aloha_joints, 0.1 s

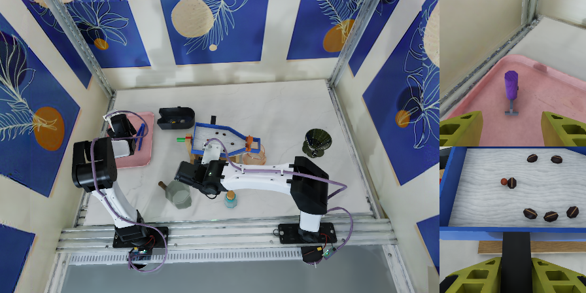R joints 73 102 79 -43 48 73, 236 41 157, 78 4 -63, -8 -98 -17, 20. L joints 10 107 49 29 -21 -11, 463 453 85, 74 51 -45, 57 -82 0, 44. Camera -177 -33 935, 52 4 -86, -1 -100 -5
[0.178, 1.861, 0.855, 0.498, -0.374, -0.196, 0.47, 1.282, 1.788, 1.372, -0.749, 0.831, 1.272, 0.22]

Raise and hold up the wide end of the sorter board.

[0.188, 1.889, 0.883, 0.499, -0.356, -0.187, 0.48, 1.281, 1.788, 1.377, -0.755, 0.823, 1.272, 0.63]
